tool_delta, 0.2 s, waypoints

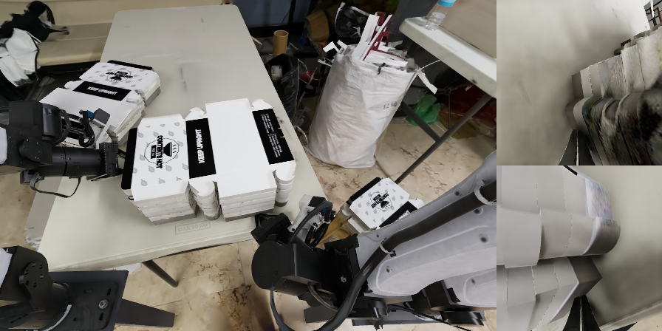R 32 451 194, -40 50 77, 47 83 -30, 0. L -258 437 324, 60 64 47, 78 -59 -20, 0. Camera 460, 1 81 59, 100 -2 0

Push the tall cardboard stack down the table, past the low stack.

R522486508499508508500 L510534517488497499500
